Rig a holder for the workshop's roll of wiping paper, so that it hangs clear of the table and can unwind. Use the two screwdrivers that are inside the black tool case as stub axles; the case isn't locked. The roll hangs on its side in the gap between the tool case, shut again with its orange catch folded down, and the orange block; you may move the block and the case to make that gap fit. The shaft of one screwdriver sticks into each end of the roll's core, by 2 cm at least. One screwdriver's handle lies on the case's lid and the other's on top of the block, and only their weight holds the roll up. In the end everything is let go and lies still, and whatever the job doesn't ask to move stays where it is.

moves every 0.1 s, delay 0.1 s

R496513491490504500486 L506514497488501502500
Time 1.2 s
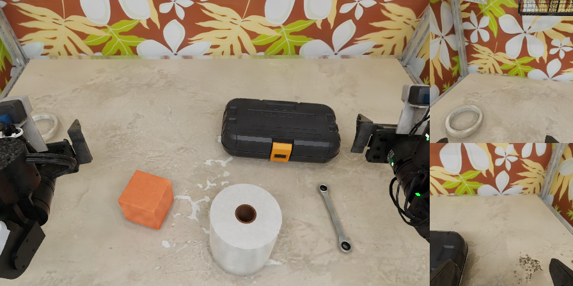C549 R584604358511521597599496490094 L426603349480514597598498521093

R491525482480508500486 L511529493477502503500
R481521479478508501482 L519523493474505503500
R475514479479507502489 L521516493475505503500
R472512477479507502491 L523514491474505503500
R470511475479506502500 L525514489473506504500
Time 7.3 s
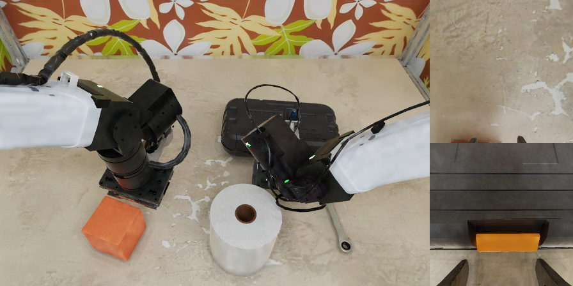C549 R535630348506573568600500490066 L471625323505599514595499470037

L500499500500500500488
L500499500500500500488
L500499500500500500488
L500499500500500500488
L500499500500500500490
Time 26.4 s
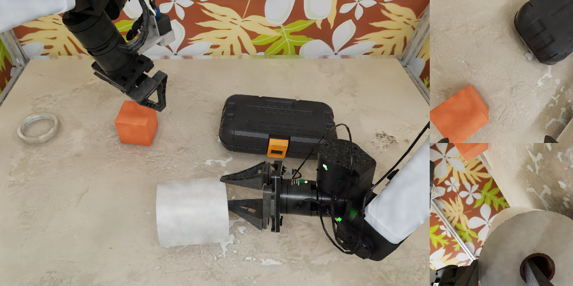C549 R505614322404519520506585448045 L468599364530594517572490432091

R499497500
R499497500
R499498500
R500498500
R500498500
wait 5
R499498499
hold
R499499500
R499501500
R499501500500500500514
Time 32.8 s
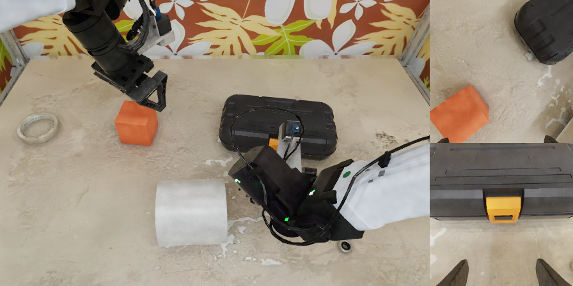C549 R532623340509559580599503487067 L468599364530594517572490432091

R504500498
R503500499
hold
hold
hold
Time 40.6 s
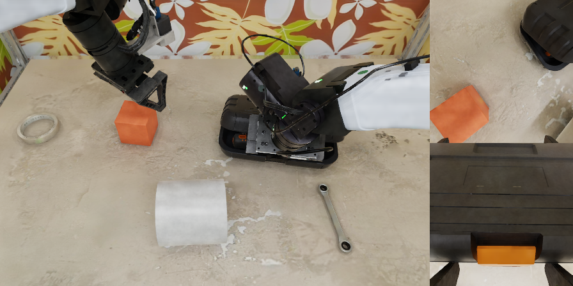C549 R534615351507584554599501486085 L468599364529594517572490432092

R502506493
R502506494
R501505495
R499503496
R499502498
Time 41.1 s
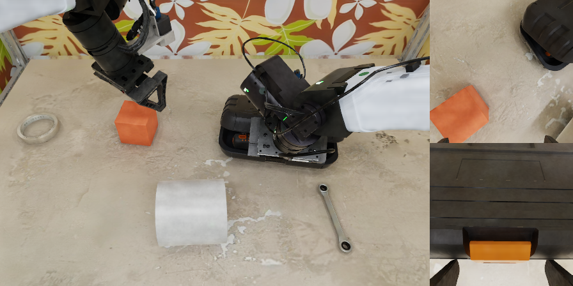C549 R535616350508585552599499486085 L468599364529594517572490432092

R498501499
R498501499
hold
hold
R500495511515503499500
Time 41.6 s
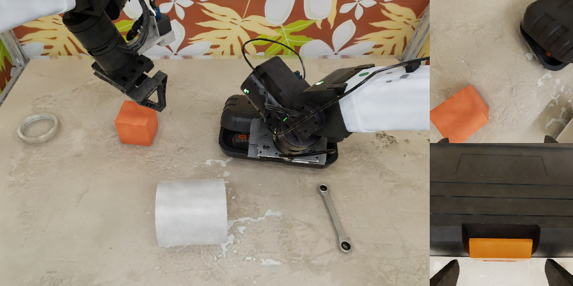C549 R535616349507585552599500486085 L468599364529594517572490432092

R501490521529506498500
R499488522536506497500
R496482524539506498500
R494481522536505498500
R494483518532504498500
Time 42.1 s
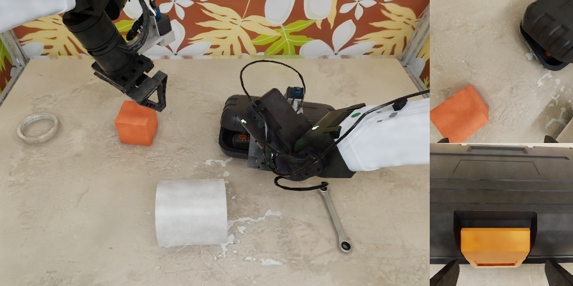C549 R535618350512570571599499484085 L468599364529594517572490432092

R495485514523502497500
R497491510515501496500
R499489510507500496500
R500488510503499496500
R500481514499498496500
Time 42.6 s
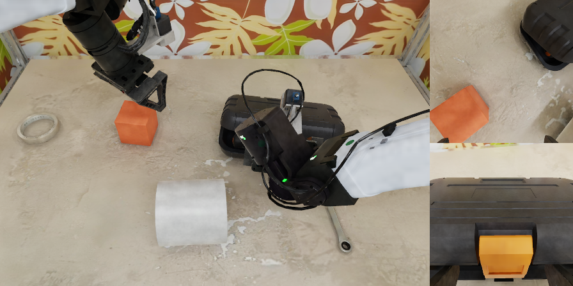C549 R534615353513554583599500484085 L468599364529594517572490432092

R499471520498498497500
R499464527494498500500
R500459533491498503500
R502460537486498505500
R503465536480498505500
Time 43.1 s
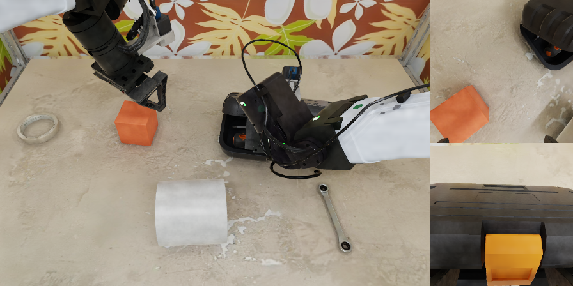C549 R534608359513563577599497486085 L468599364529594517572490432092

R505475537477498504500
R506488536474498502500
R509501535474498502500
R511505535475499502500
R512510535482501501500
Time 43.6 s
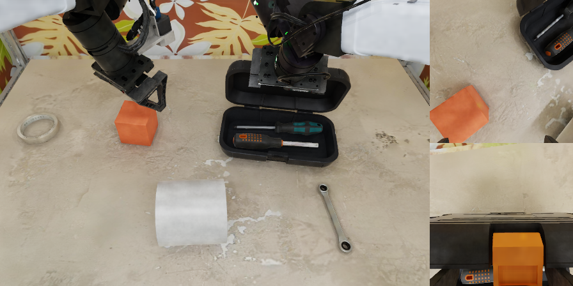C549 R535595377507580559599502486085 L468599364529594517572490432092

R513512536488502500500
R511514522492502499500
R507512512495501498500
R505509505497500498500
R502506505
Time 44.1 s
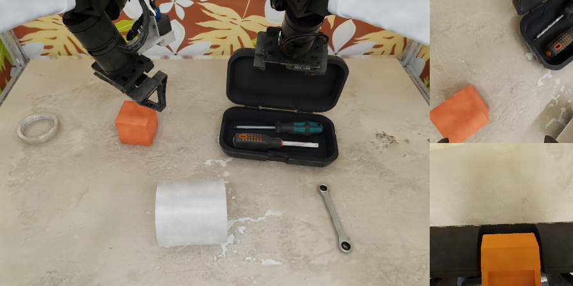C549 R538597386507587549599501483085 L468599364529594517572490432092

R502506506
R502506507
R502506506
R502505504
R502502503
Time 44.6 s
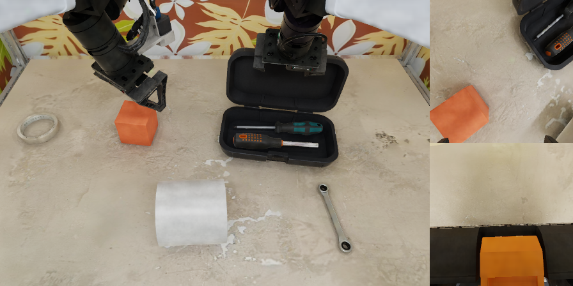C549 R539598387508588547599500484085 L468599364529594517572490432092

R501499503
R501498503
R500498503
R500498502
R500498502
R500498502
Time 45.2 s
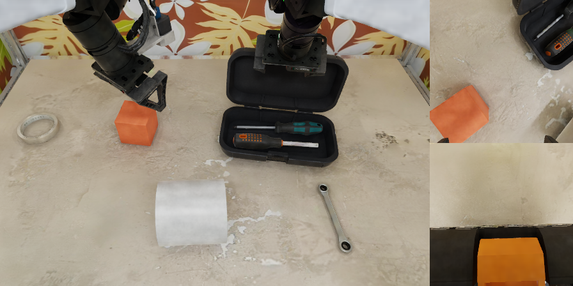C549 R539598387508588547599500484085 L468599364529594517572490432092

R500498502
R500498502
R500499501
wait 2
R498500488
R495500474502500500500
R491500463503492499500
R485490458505484500500
R480484465509473500494
R480487470510466500494
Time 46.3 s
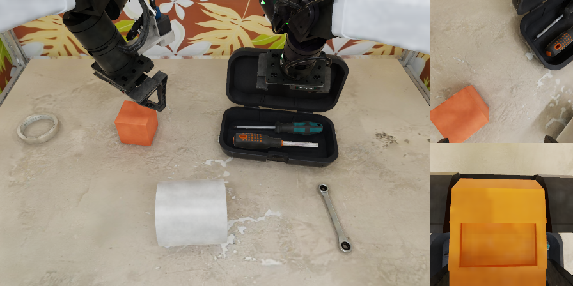C549 R539602378507588548599497489084 L468599364529594517572490432092

R483495472509462498488
R483500472508460498488
R483501474507458498488
R485500475508458498488
R487499478508457498488
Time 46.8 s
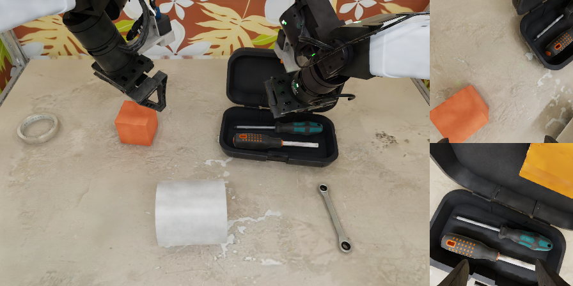C549 R537604367489584553595493530063 L468599364529594517572490432092

R491500479508457498488
R495500484508457499488
R496502485508456499492
R498502487508456499495
R499503488509456499500
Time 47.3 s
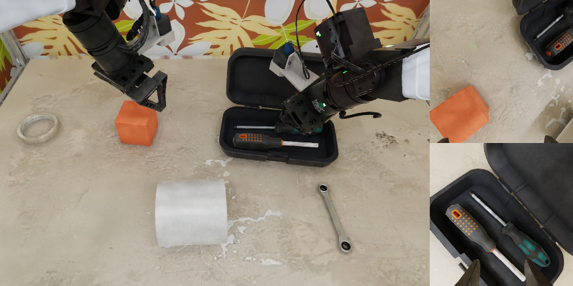C549 R539607363470581550573486567044 L468599364529594517572490432092

R501504491508456499500
R504507493508456498500
R506511496506458498500
R507513498505460498500
R506515499503467499500
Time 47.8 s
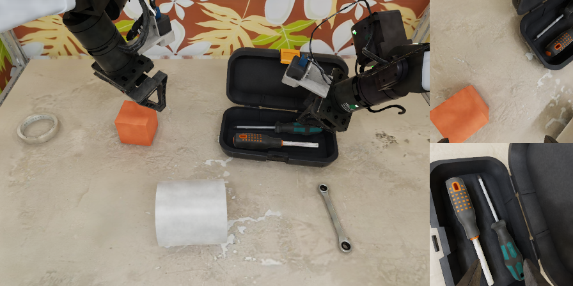C549 R546609367455579542538474589042 L468599364529594517572490432092

R505518500502473500500
R499523495498483501500
R496525492495490503500
R492516488494494504500
R491508489496495505500
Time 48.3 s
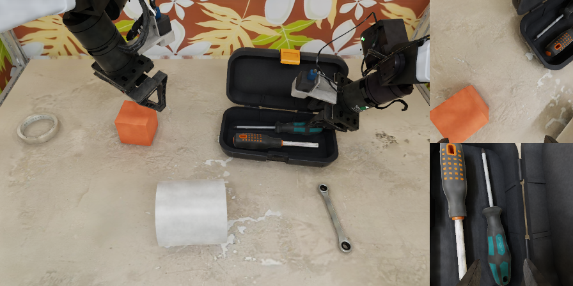C549 R552617371451580535519470594042 L468599364529594517572490432092

R491502489497496505500
R491501488497496505500
R491502487496496504500
R491503486495496504500
R492503487495496504500
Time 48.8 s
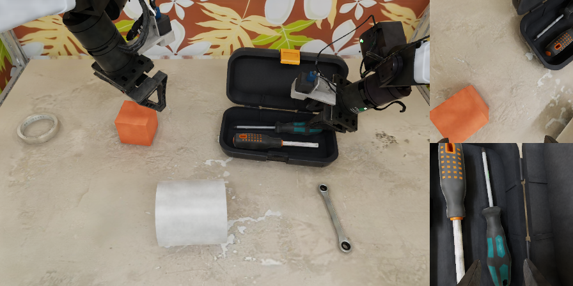C549 R551618371450579535518470594042 L468599364529594517572490432092

R494503488496497503500
R496503491497498502500
R497503494
R499500498
hold
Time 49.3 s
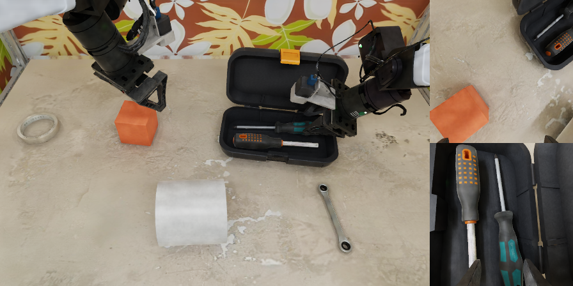C549 R550619368446579530516475595042 L468599364529594517572490432092

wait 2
R501501504501497499500
R502503507503493499500
R504506511503493499500
R506508514503494500500
R507509514502497500500
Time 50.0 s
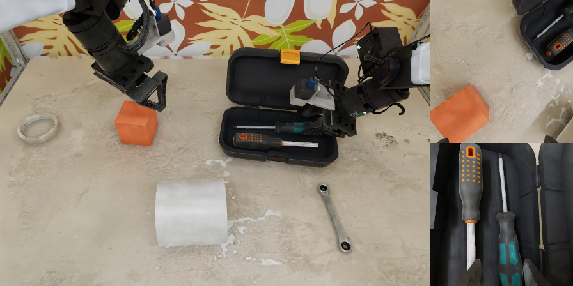C549 R550620369445579528511473596042 L468599364529594517572490432092

R506510513
R503510512
R502511512
R502510512
R503509513503501500500
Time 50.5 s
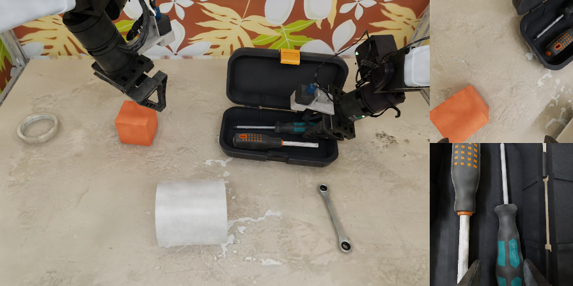C549 R551625370445579526509474596042 L468599364529594517572490432092

R503510511502501500495
R503511509501501500495
R504509507
R503508505
R503505504
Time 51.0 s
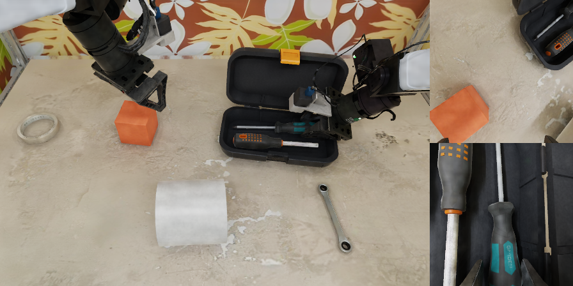C549 R551628373444578528509472596038 L468599364529594517572490432092

R503505503
R503505503499501500491
R503505503499501500491
R503505502499501500482
R503505500498501499482
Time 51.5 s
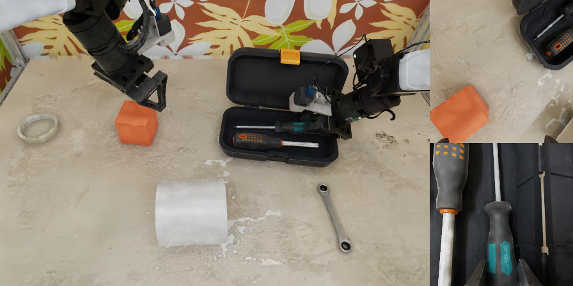C549 R551628373444578528509472596032 L468599364529594517572490432092

R502505500499501498491
R502505500499501498491
R502505500499501498491
R502505500
R502504500
R502505500
R502504500
R502505500
R502504500
R502504500
R502505499499501498514
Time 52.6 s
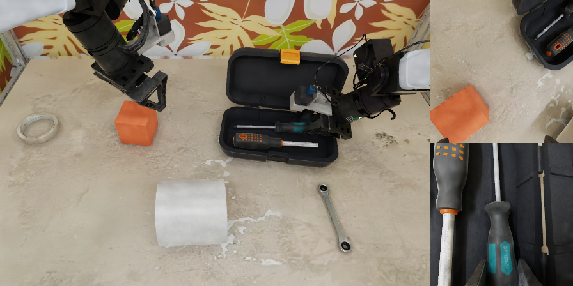C549 R551628373443577528509473596032 L468599364529594517572490432092

R502505497498501498506
R502504497
R499498498
R499497498
R499497498
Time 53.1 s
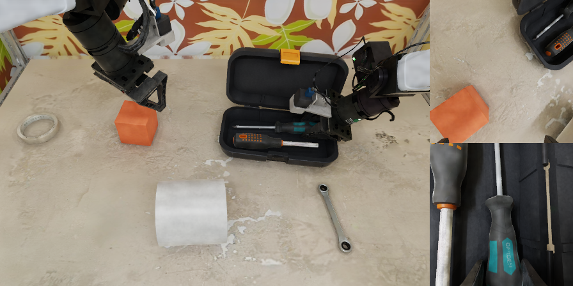C549 R552630373445579527509474596037 L468599364529594517572490432092

R499497498499500500491
R499497498500500500491
R499497498500500501482
R499497498500500501482
R499497499500500501491
R499497498500500501491
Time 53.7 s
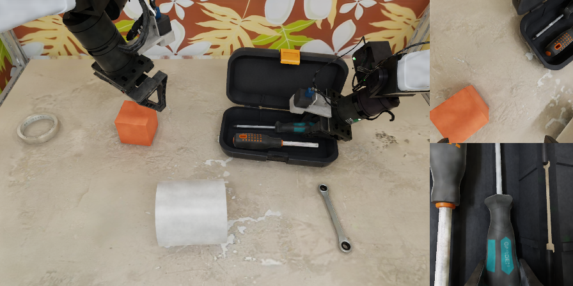C549 R552630373445579527510473596032 L468599364529594517572490432092

R499497498500500501491
R499497498
R499497498
R499498498
R499497499
R499498499
R499498500
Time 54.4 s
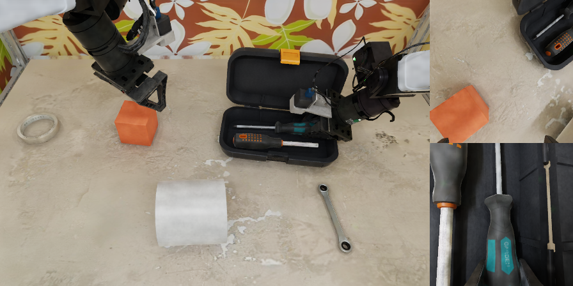C549 R552630373445579527510474596032 L468599364529594517572490432092

R499498500
R499498500
R499498500
R499498500
R499498501
R499498501
R499498501
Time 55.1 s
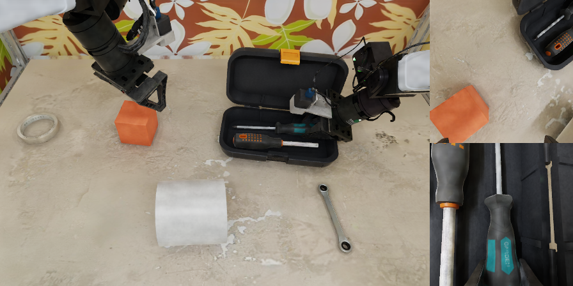C549 R552630373445579526510475596032 L468599364529594517572490432092

R499498501
R499498502
R499498502
R499498502
R499498502
R500498502
R500498502
R500499502
R500498502
R500499502
R500499502
R500493495499500500490
R500487487497501500490
R499472478496501500490
R497461473496501500490
R497447477499501500490
R497439481501502500490
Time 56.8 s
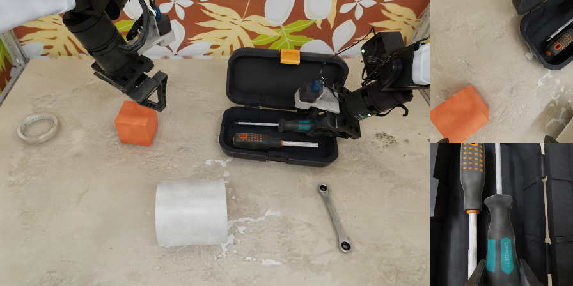C549 R552619367445579526511476596032 L468599364529594517572490432092

R497432488503502500490 L519502502504511497494
R498425496506503500490 L538504503508521494494
R501426508508504498490 L558508501510530491486
R503432514508505496490 L570512497510536490489
R506449528507506493490 L573515495509538490484
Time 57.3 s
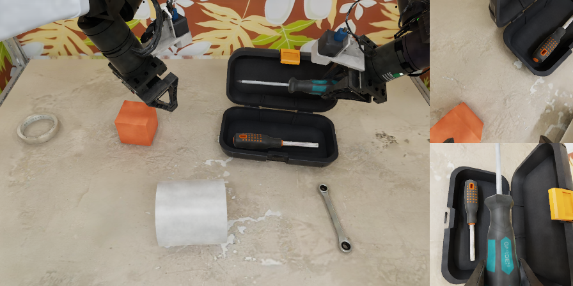C549 R552589366444574536514465593032 L478600364536592517559492420079

R508462539506508490490 L572514495509538490490
R510482555503509487490 L571510496510537489485
R512500568501511485490 L571505497512537488490
R512515573499511485490 L571504496511536488484
R511521572499511485490 L570506495510536488489
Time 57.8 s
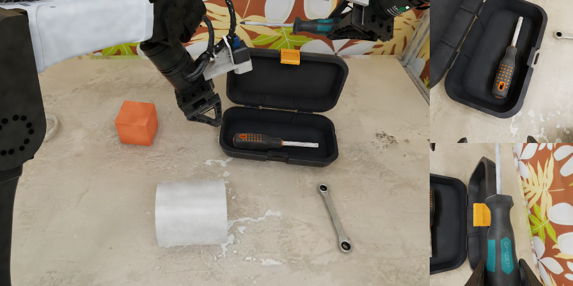C549 R552571382452573549516453587032 L501608362548587506522495403058

R507528564501508488490 L561513496508530490489
R503535556502507491490 L551520495506525492494
R500546539501504494490 L530524494502516495500
R498549531502503496490 L516524496500508497500
R497543522502502497490 L507514498500504498500
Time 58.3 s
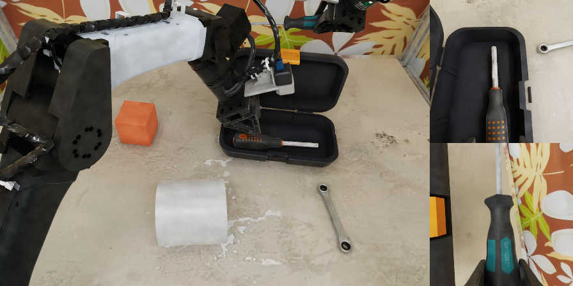C549 R553583404464578551517452586032 L523616362556583496488503401042

R497537517501502497490 L505506498500503497500
R498524516502502497490 L504503498500503497500
R500516515502502497490 L504504497499503498500
R501514514502502497490 L503504496499502498500
R501514512501502497490 L503504496498502498500
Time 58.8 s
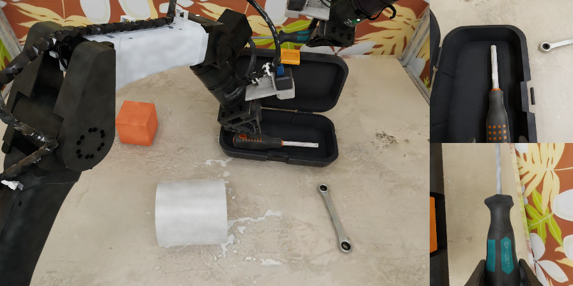C549 R552590405464579550517453586032 L524618363556583496487504401042

R501514512501502497490 L503504496
R501514512501502497490 L502502498
R501511511501502497490 L502501498
R500504508
R500496505503501499490
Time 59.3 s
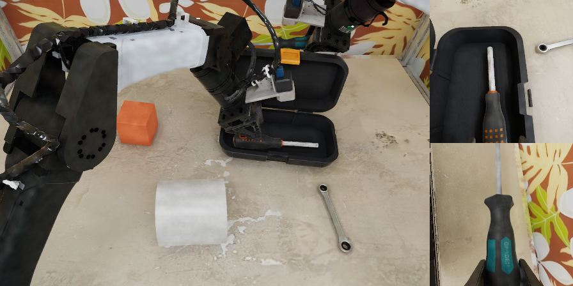C549 R552596407467580549517454587032 L524619362557582494485503401042

R500491503503500500490
R500493501
R500494499
R500496499
R500496499
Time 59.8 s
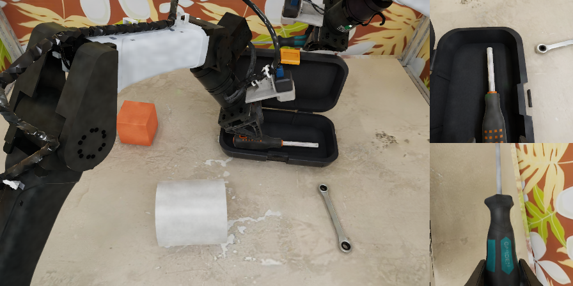C549 R552595409467579551517452586032 L524619361558582493485503401042

R500496499
R500497498
R500498498
R500498498
R500498498
R500498498
R500498498
R500498498
R500498498
R500498499
R500498499
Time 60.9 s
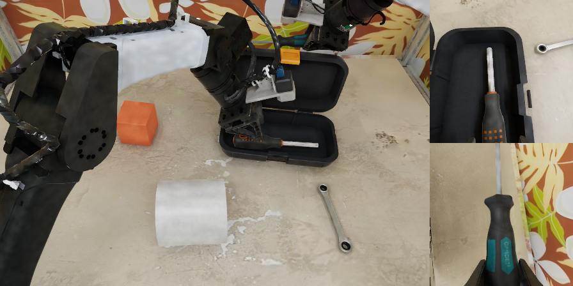C549 R552595409467579551517452586032 L524619361558582493485503401042

R500498499
R500498499 L502506506501494500500
R501498500 L504511511502488499500
L503518508502490499500
L500519505502494500500
L500511506503497500500
L500510508503498499500
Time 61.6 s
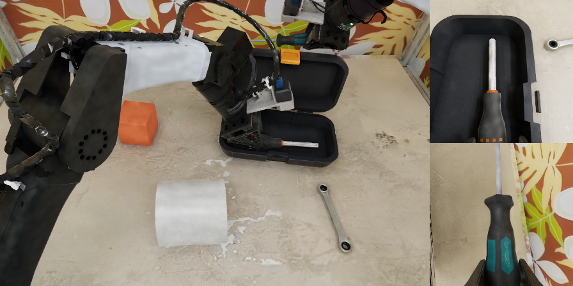C549 R552594408467579552517451586032 L525625362558581496491502400042

L498514505501498501495
L495520501499498502495
L495518500499498502500
L495513500499498502500
L496507502
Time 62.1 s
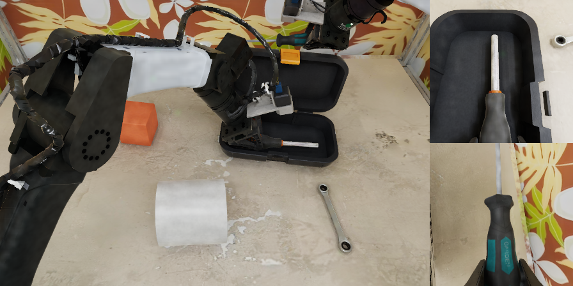C549 R552594408467579552517451586032 L526629362559581497491503400038

L496504502
L496504502500498501491
L496504502500498501491
L496504502500498502482
L496503501500498502482
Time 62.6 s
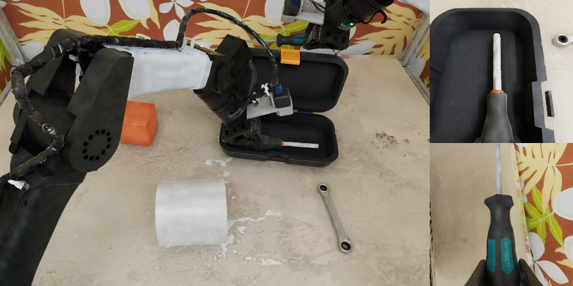C549 R552594408467579551517451586032 L526629363559581498491504400030

L496503500500498502482
L496503500500499502491
L496503500500499502491
L496503500500499502491
L496503500
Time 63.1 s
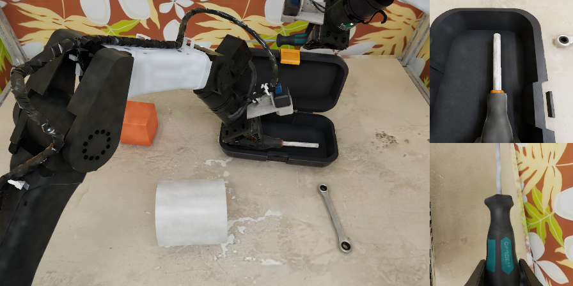C549 R552594408467579551517451586032 L526629363559581498492503400030

L497503499
L497503499
L497503499
L497503499
L497503499
L497503499
L496496498499500503490
L496489498497500504490
L496475497497500504490
L497463497497501503490
R499501495 L486457496498502501490
R497500491 L473456494499503501490
R496499486 L452461489498503502490
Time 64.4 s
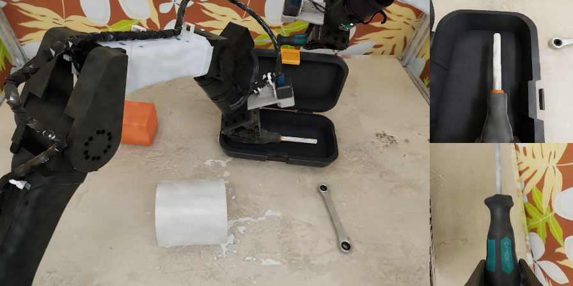C549 R552595408467580551517452586032 L523624362553584495493499400030

R495490485 L435457491499502501490
R494488481501501501490 L425456488499501501490
R493491478498501501490 L427458486499501499490
R492495475495501501490 L433463478499502498490
R491499472491501502490 L438467471498504496490
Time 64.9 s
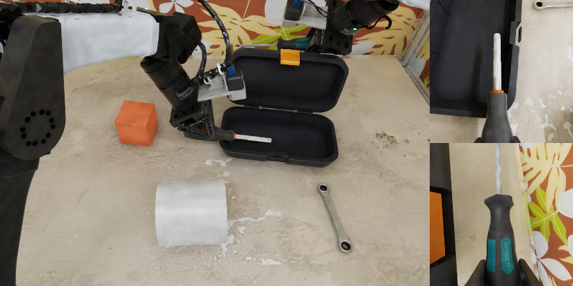C549 R552593403467579551517451586032 L496618359548588492498492400030

R490503465487500503490 L440470463497504495490
R488506458483500505490 L442470460497504493490
R485509452481498508490 L443471456497504492490
R483512448479496512490 L444472454497504492490
R480516444481495514490 L445474453497504492490
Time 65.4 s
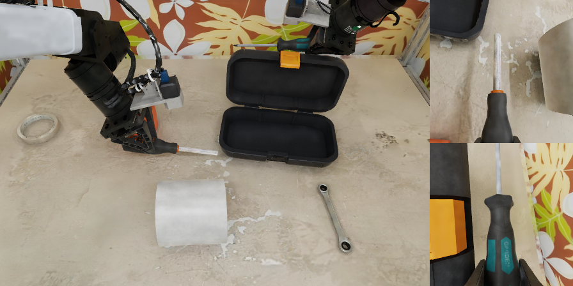C549 R550590396464580547518456588032 L468615346547588487501485401030

R479520442483495516490 L445476452496505492490
R480526441486496516490 L447478453496504492490
R480530445489496515490 L448480453496504492490
R482532451491498512490 L455486453497502492490
R483529458494499510490 L460492454497500492490
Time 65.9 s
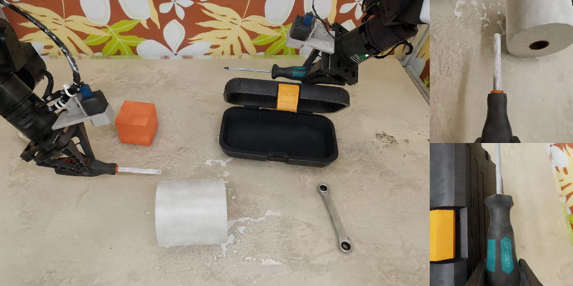C549 R545597377449579534519472594032 L442613331550585484504479402030

R483525465497499507490 L477502455497499492490
R484524469498500505490 L491508458498497492490
R485519476499500503490 L507510463499498493490
R487516482499500503490 L514509472501498494490
R490511488 L515503483502499494490
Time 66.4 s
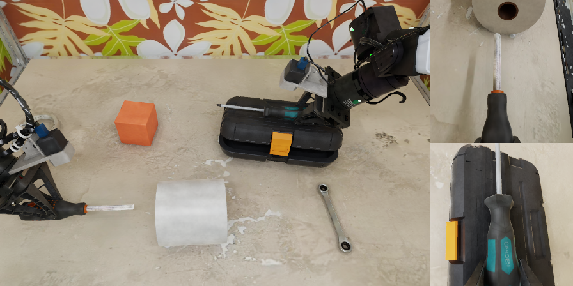C549 R542609364445579528519479596032 L433619315557580481509471405030

R492510492 L513498488502499494490
R493509491500500502490 L510492495503499494490
R493510490499499501490 L509488498503499495490
R494506492 L508486501503499495490
R495504493 L508485501503499494490
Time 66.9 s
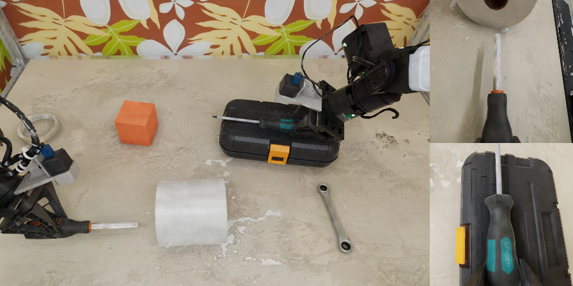C549 R540614360444578527519480596032 L435624309557580480509470405030

R496502494 L509485500502499494490
R497502494 L509485500502499494490
R497502494 L508486499501499495490
R497502494 L506490498500500496490
R497502494 L504493498499500497490
